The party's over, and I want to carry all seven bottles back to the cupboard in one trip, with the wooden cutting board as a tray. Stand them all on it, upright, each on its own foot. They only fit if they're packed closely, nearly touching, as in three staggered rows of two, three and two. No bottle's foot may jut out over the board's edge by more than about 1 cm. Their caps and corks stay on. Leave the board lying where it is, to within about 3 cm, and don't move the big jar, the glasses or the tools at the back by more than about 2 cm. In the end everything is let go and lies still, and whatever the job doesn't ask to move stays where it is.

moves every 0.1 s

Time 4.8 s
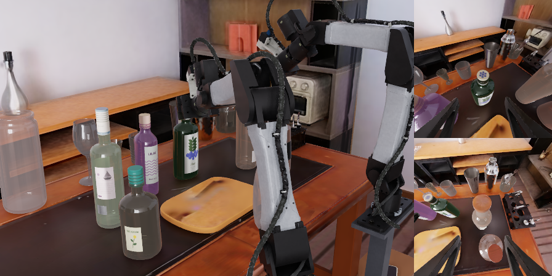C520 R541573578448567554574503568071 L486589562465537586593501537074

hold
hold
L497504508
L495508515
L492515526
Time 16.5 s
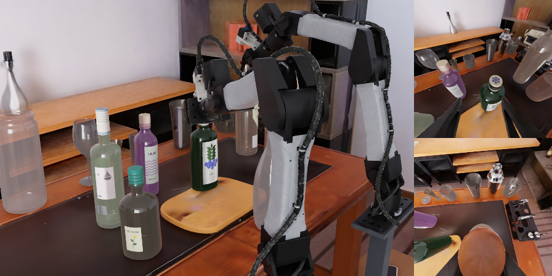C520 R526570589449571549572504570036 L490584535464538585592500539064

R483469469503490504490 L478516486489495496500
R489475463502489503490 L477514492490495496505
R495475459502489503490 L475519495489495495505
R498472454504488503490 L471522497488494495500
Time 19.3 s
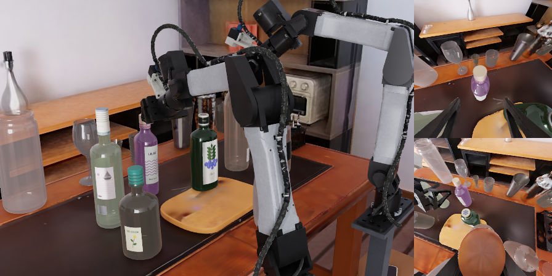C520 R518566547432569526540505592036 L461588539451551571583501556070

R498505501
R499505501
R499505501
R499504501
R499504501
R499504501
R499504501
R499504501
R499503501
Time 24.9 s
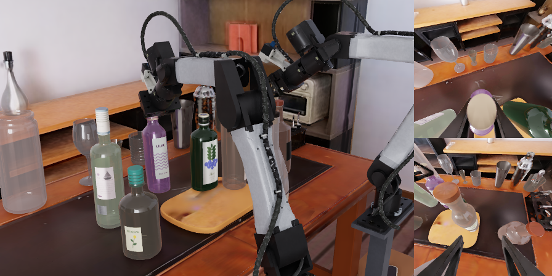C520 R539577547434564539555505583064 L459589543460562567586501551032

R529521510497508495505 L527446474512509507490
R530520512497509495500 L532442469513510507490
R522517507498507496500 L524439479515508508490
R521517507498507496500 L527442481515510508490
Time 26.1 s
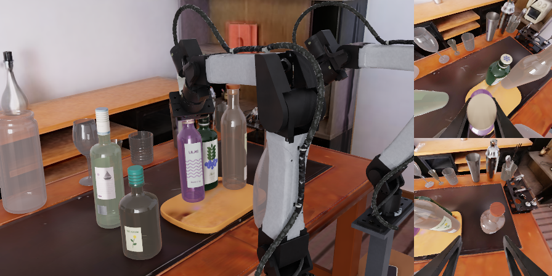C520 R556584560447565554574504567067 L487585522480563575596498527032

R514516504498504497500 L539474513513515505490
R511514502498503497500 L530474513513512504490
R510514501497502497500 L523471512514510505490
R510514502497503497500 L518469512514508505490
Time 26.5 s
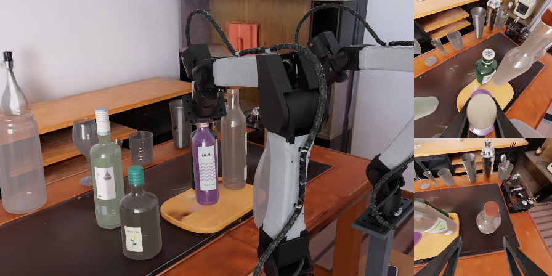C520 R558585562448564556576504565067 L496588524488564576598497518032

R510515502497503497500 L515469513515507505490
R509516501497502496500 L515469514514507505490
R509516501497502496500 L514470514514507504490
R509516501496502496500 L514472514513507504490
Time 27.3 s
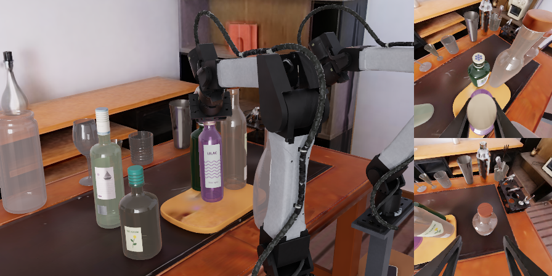C520 R560585564449563559578504563067 L500587527492562578599498512032

R506517498495501496500 L506476510512504503490
R506517497495501496500 L506476510511504503490
R506516497496500496500 L506476510511504503490
R505515497496500496500 L505476509511503503490
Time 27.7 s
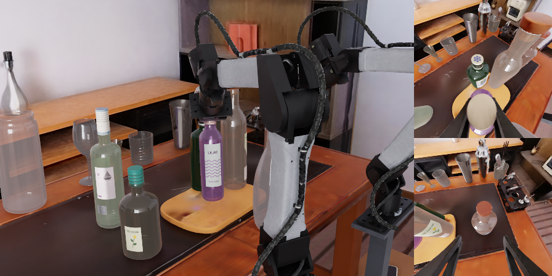C520 R560587564450564558578504562067 L501586528493560580599498511032

R504512497496500496500 L504478508510503503490
R502507497497500497500 L501481505508501503490
R502504498 L500484502506500502490
R501500499 L499487500504500502490
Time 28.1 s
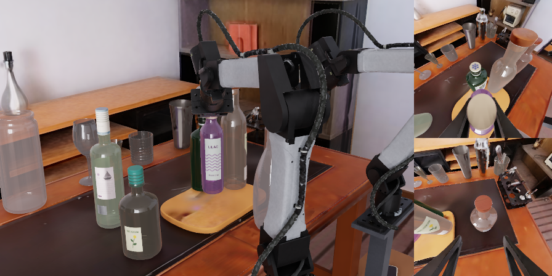C520 R561590564452567556578504562067 L502582530493555584600499509032

R501499500 L500492500
R500498500 L499497500
R500497501
R500497501
R500497501
R499497501
R499497501
R499497501
R499497501
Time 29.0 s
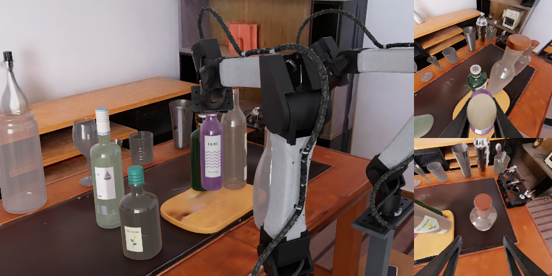C520 R561590564453568556578504562067 L502580530493553584600499508032

R499497501
R499498500
hold
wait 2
R497503505 L501505501
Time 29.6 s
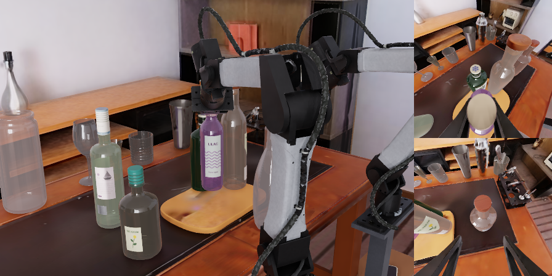C520 R561590564452568556579504562067 L502581530493553584600499508032

R493506510 L501509503
R487510518 L502516505
R483511524 L503523507
R481509526503499503500 L503528508
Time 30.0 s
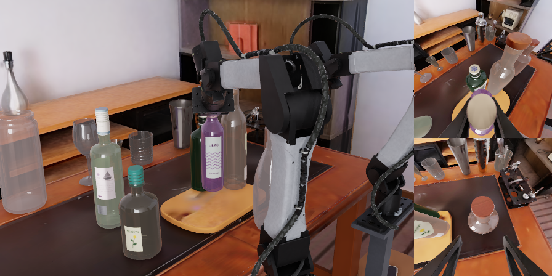C520 R558595568454571554579504562067 L503582530494553585600500507032

R480506527505499503500 L503530509498499499490
R482502524505499504500 L500525508
R483500522505499504500 L499520508
R486497518504499504500 L498515505
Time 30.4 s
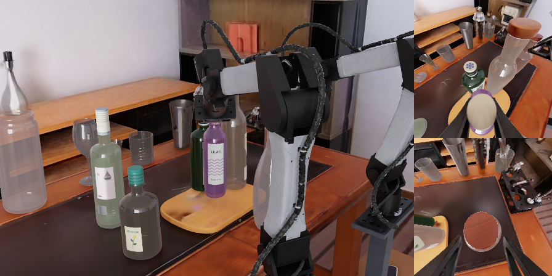C520 R554600575454570555579504562067 L504587532495554584600499506032

R488496515504499503500 L498513504
R490496511503499503489 L498513503
R492497508503499502489 L498514502
R494497505502499502493 L498514502499498498490
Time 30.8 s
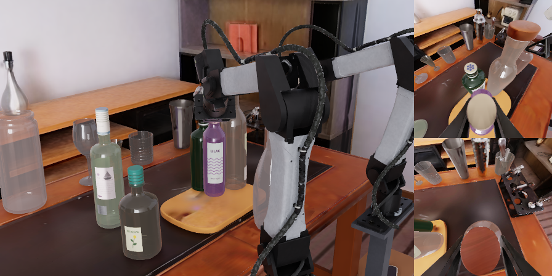C520 R552600577453569556579504562057 L504586532494553585600500507032

R495497504502499502500 L498515502498498498490
R496496503 L499517502498498499490
R496497503 L499516501
R496497502 L499512500
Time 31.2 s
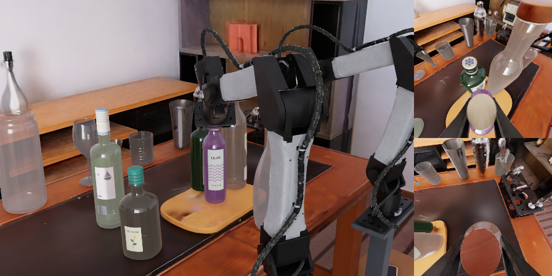C520 R552600578453568556579504562057 L504592532494555583600499508032

R497497502 L499507501
R497498502501499501460 L499503501501499500523
R498499501501499501460 L499503500500499500523
R498499500501499501464 L499503500500500500520
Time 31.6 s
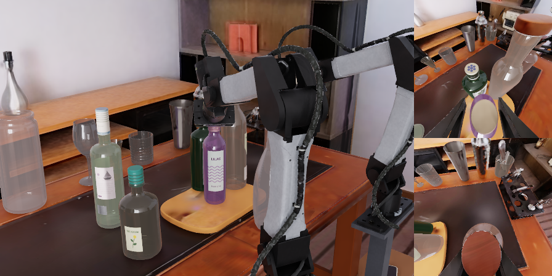C520 R551599578452567557579504562031 L503588535492548587600501508053

R499500500500500500470 L502513494494500498500
R500499500500500500470 L503520490491500496500
R500499500501500500470 L504522489490500496500
R500486500 L504519485491499496500
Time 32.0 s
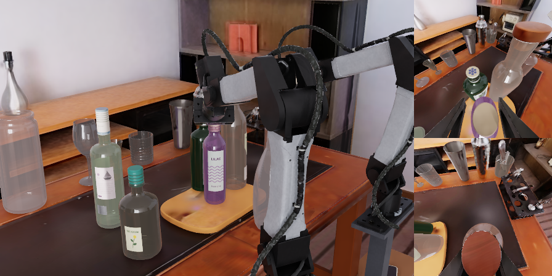C520 R551599578452567557578504562031 L503588535492548588600501508053

R500473500 L504516482491499496500
R500458501 L503511473493497497500
R499444502502500502490 L502508466493496497500
R497445504505500504490 L502510470493496498500
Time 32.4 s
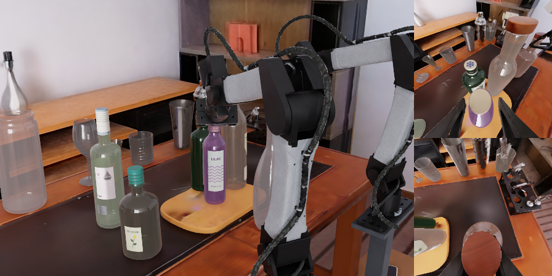C520 R552595577456573552579504562031 L505587530492549587600500509053

R496452506508500506490 L498510465493493498500
R496466505508500506490 L495514458492490497500
R497474504507500505490 L494518463491491497500
R496473504507500505490 L492515460492489497500
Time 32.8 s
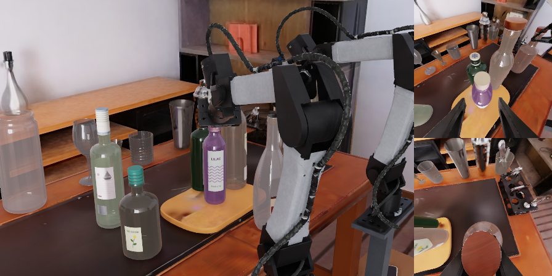C520 R552592577456574551579504562031 L504585520487549586599501515053

R495471506508500506490 L490517458491487497500
R495469507509500507490 L490521459490487497500
R494464501509498507490 L486519457491485497505
R492461493508497507490 L482520456491483497505
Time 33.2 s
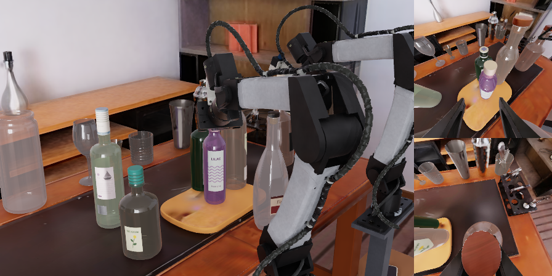C520 R552590577455572553578503562031 L501584510477550584597501526057

R493465492507497506490 L484523462490486496500
R494468478505494505490 L484522465490486496500
R493474466503491503490 L484522466491486496500
R494478460501489502490 L483523464491486496500
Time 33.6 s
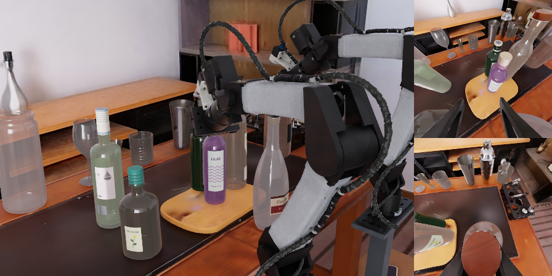C520 R550582571450568553575503566031 L495585500467552579592501538058

R494481455500488502490 L483522464491486496508
R495485454500487501490 L483520465491486496508
R494487452500487501490 L484522466491486495500
R497492465500490501490 L489522473492489495500
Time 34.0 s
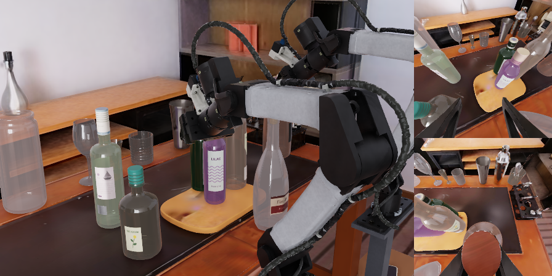C520 R548576557443567547565503576031 L490585492458553573587501549065

R497496465499490501490 L489523473492489495500
R496500462499489500490 L487522471492488495500
R494501454499487499490 L484522467492486495500
R496503465499491499490 L489520473492489495500
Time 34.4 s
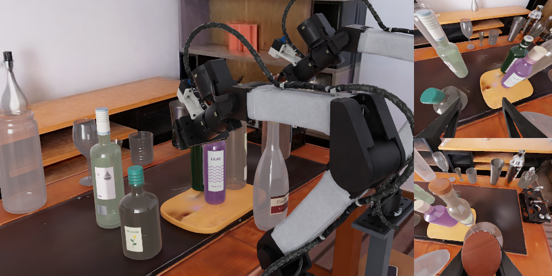C520 R546573545436566539555503583031 L485586485451554568581501558065

R495506467498491499490 L490521473492489495505
R493509466498490499490 L488523471492488494505
R491509462499488499490 L485523468493486494500
R485510460499487499490 L485523467493485494500
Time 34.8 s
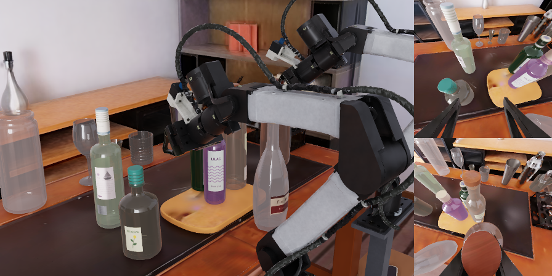C520 R544573533432567530543503590031 L480587478444556561574501567070

R480511462498486500490 L486523468493486494500
R477513466498488500490 L487522469493486494500
R472516476498490500490 L488522471493487494500
R468517484499493500490 L490522475494489495500
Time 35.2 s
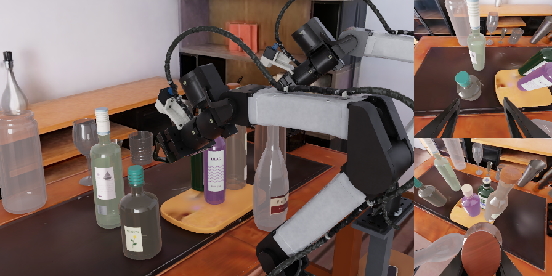C520 R538576522429568518529504596031 L474589471438557553566501576070

R468516492499495501490 L492522478494491495500
R471513495500497503490 L494521480494492495500
R476508497500498504490 L495517483495493495500
R479507498500498504490 L496517485495494495500
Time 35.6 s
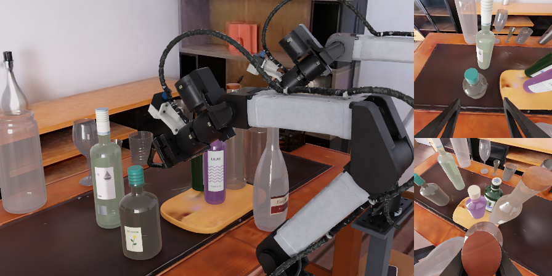C520 R531579519429569514524504597031 L471590467435558549561501579070

R481507500500499503490 L496518487495494495500
R483507500 L497518488495495495500
R484508500 L497519489495495495500
R485507500 L496519489495495495500
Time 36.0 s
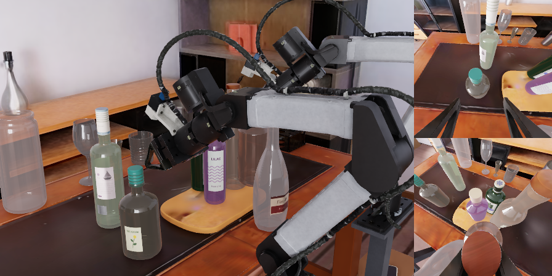C520 R528581519429569513522504597031 L470590466434558547559501581070

R485506500500499503490 L496520489495495495500
R487506500 L496519490495495495500
R489505500 L497518491495496495500
R492504500 L498517492496497495500
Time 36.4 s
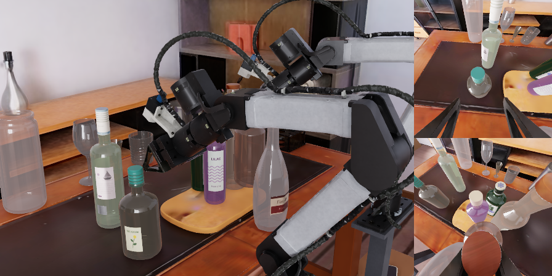C520 R526581520428568513522504597031 L469591465434559545557501582070

R493505500 L499516492496497496500
R494505499 L500515493496497496500
R494505499 L501515494496498496500
R495504499 L501513494496498496500
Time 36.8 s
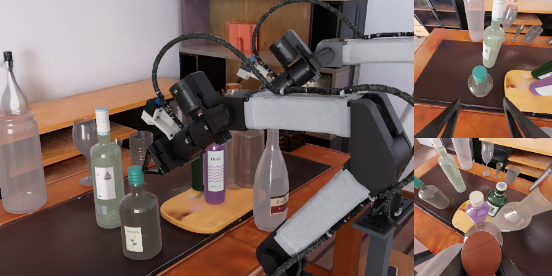C520 R525583519428568513522504598031 L469593464434561544556501583070

R496502500 L501511495497498497500
R498499501 L501507496498499498500
L501505497
L501502499
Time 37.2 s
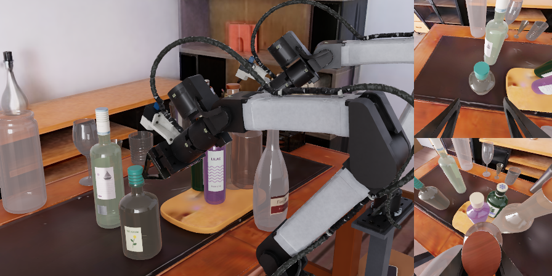C520 R524583519427567513522505598031 L469595462434563542555502584070

hold
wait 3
R500505500 L496502504
R499509500499500499490 L490505507
R497516500 L482510512
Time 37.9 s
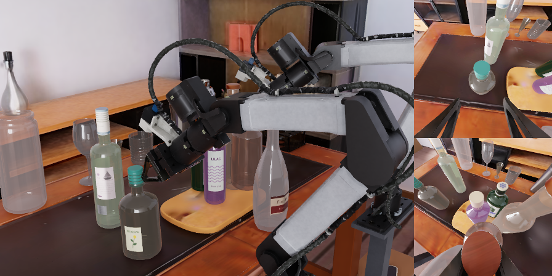C520 R524584519427567513522505597031 L468597463435565541555502584070

R496519501499500499490 L477512517
R494520501 L474510519
R493519501499500499490 L473507520502501503500
R493512501 L475503518502501504500
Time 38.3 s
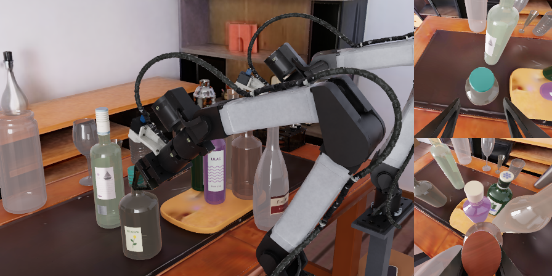C520 R524591520429570512522505597031 L462605467438568539555502584070

R493507501 L477500517503501505500
R495502500 L480494515504500506494
R496500500 L482491513504501506494
R498500500 L485490511503501505489
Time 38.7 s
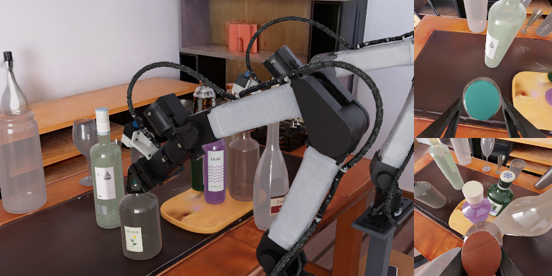C520 R522592520428569513523506597031 L458608470437567539555502584063

R498501499 L488490509503501504492
R499501499 L490488508503500504495
R499502499 L491486507503500505500
R499505499 L492486506503500505500
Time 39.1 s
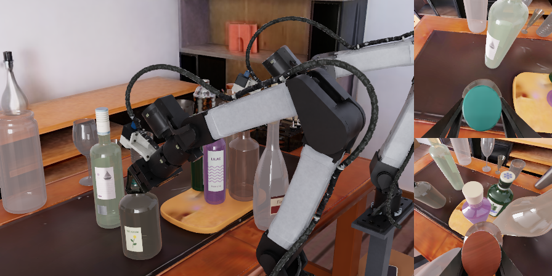C520 R522592520428569513523506597031 L457608471437567540555502584057

R499509499 L492486506502501504500
R500510499 L492487505502501504500
R500509499 L494489505502501503500
R499505499500499500524 L497493503501501502460
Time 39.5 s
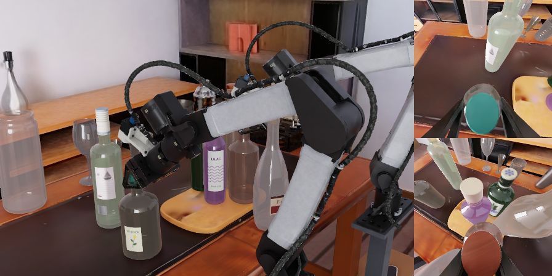C520 R522594520428568513523506597032 L455606472435564541555502584048

R500504499499499499524 L499497502500500501460
R501505498499499498521 L499499501500500501462
R509514496498500493500 L499499500500500501467
R513521496497500490500 L499499499500500500467
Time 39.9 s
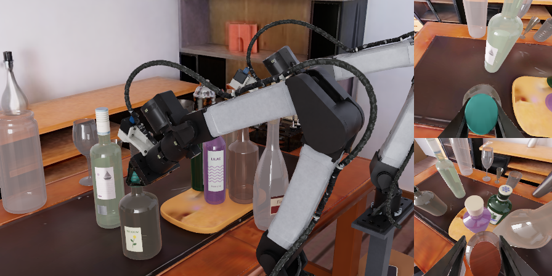C520 R518589521422561514522505597054 L455605472435564541555502584034

R515523495497500488500 L499499500500500501467
R518522495497500488500 L500486501
R521521494497500488500 L500472501
R524517493497500489500 L499458500
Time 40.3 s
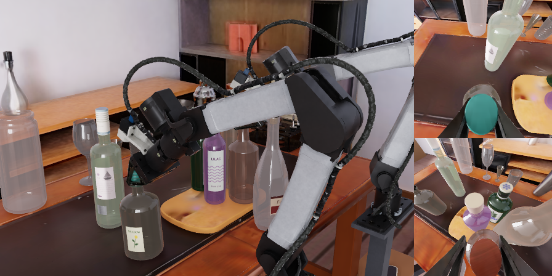C520 R519590521423562514522505597054 L456605472438568539555502584034

R527513493497499490500 L498444500502500503490
R525515494497499490500 L494444503504500506490
R530516492497499489500 L492451505506500509490
R535517491497499489500 L492463506507500509490
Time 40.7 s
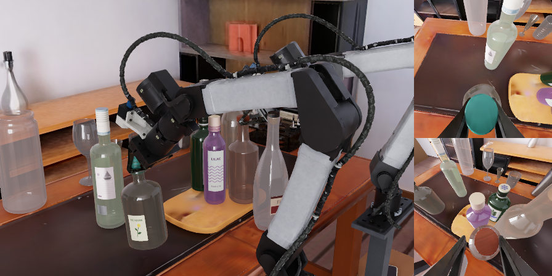C520 R523586519422561513521506598054 L456598471440571538555503583034

R544514488497498489500 L493472505506500508490
R549513486498497488500 L493472505506500508490
R551514484498496487507 L494464514507503510490
R551517483498495486507 L495456521508506510490
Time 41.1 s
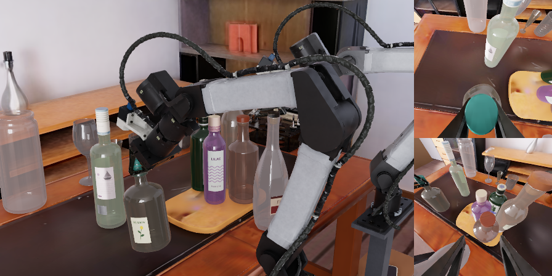C520 R534579515419558512518505598058 L457598471441572537555503583034

R548520481497494485507 L499452533508511510490
R545520480497494485500 L504454543508515509490
R538522482497494485500 L507463542508516507490
R533519481498494486500 L511469543507517505490
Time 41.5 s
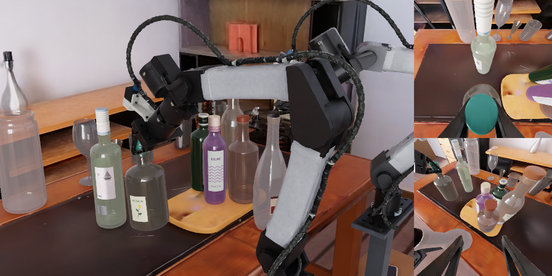C520 R544577511420559509514504599063 L459591481444569545565503576034

R530514479498493487500 L512472544507518505490
R527510477498492488500 L512472545507518505490
R526507476499492489507 L513471549508519505490
R525508475499491489507 L514470551509519505490
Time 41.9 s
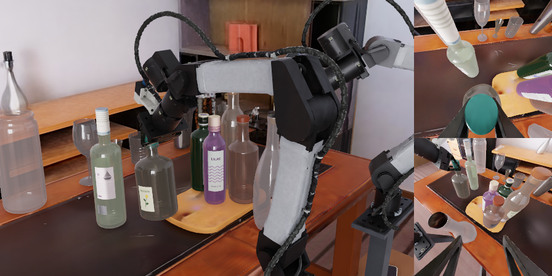C520 R549574504420560503506504600068 L464590494454571553577502564034

R525510476500492489500 L515470550509518505490
R522511478500493489500 L516473550510519505490
R519511480500494489500 L517476550510519505490
R516511483500495489500 L517477550510519505490
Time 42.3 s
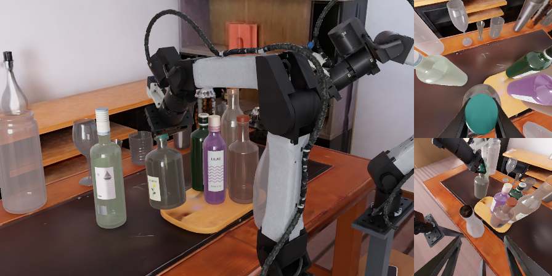C520 R553570496419558493495504600070 L469591507464572560586501550034

R514512487501497489500 L516479549510518505490
R512515491501499488500 L514478546511517505490
R511518495501500488500 L512476540512515505490
R510518498501501488500 L510474535513513505490
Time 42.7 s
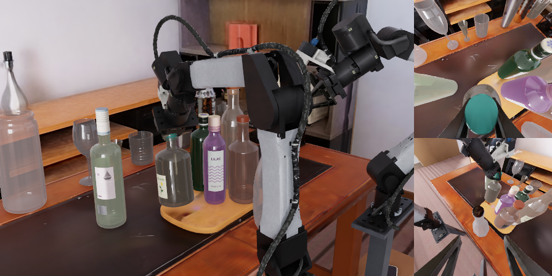C520 R554568491420559489490504599070 L474595517474573563592500538034

R510519500501501489500 L507472531513511505490
R509517499502501489500 L507471528513510505490
R508517500502501490500 L506471526513508505490
R508517500502501490500 L506472524513508504490
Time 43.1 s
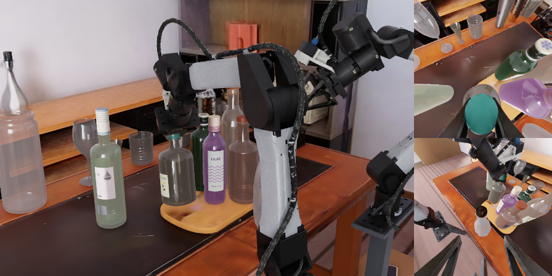C520 R554568489420559488488504599070 L476597521477573565595500533034

R508518501502502490500 L506472523513507504490
R508517501502501490500 L506473523513507504490
R507517501502501490500 L506473523513507504490
R507517502502501490500 L506472522513507504490
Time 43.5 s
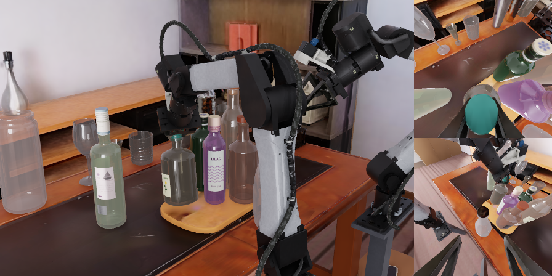C520 R553567489420559488488504599070 L478598524479572566595500530034

R508517502502501490500 L504471520512506504490
R508517503502502490500 L503471517512505504490
R509517503502502491500 L502470516512505503490
R509518504502502490500 L502469516512505503490
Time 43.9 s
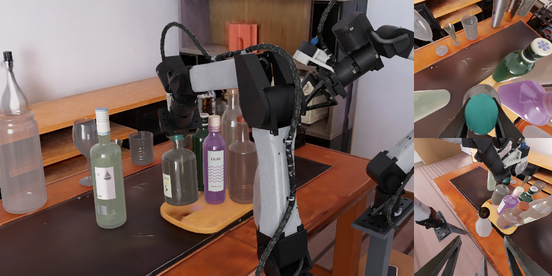C520 R553567488421560488487504599070 L478598524480572566596500529034

R509518504502502490500 L502469516512505503490
R508517504502501491500 L501471514511504504490
R507513503501501493500 L501477511509503503490
R506509502501501495500 L501485506506501502490
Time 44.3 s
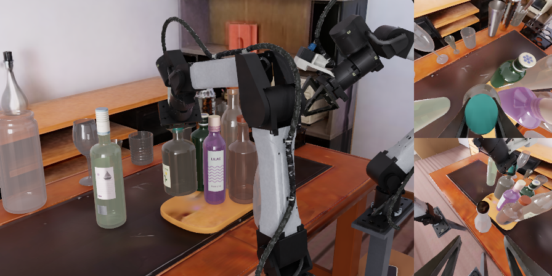C520 R555571489425565489489503599070 L478593528481566572597500525034

R504505501 L501490502504501501490
R502502501 L500493500
L500494499
L500495498
